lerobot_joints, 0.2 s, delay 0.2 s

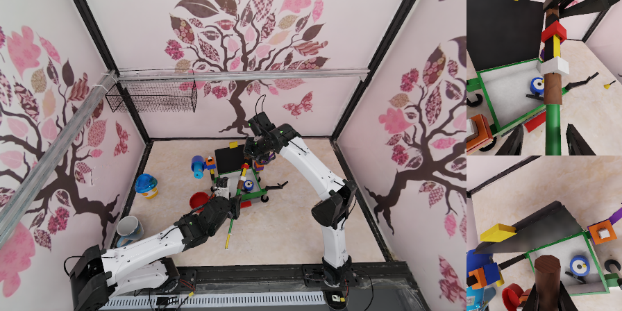R joints 36 118 130 -70 -2 49, 403 -13 261, 41 34 -85, -13 -90 -42, 20. L joints -58 62 39 -5 -25 -31, 241 52 205, 78 -45 -43, -35 -89 29, 43. Camera -125 60 888, 64 -1 -77, -3 -100 -1
{"right_j1.pos": 35.9, "right_j2.pos": 118.4, "right_j3.pos": 130.3, "right_j4.pos": -69.8, "right_j5.pos": -2.4, "right_j6.pos": 48.6, "right_grip.pos": 21, "left_j1.pos": -58.3, "left_j2.pos": 61.6, "left_j3.pos": 38.9, "left_j4.pos": -5.2, "left_j5.pos": -24.9, "left_j6.pos": -31.5, "left_grip.pos": 46}

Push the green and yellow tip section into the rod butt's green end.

{"right_j1.pos": 35.9, "right_j2.pos": 118.4, "right_j3.pos": 130.3, "right_j4.pos": -69.8, "right_j5.pos": -2.4, "right_j6.pos": 48.6, "right_grip.pos": 0, "left_j1.pos": -56.7, "left_j2.pos": 65.0, "left_j3.pos": 39.4, "left_j4.pos": -0.4, "left_j5.pos": -21.9, "left_j6.pos": -30.7, "left_grip.pos": 46}
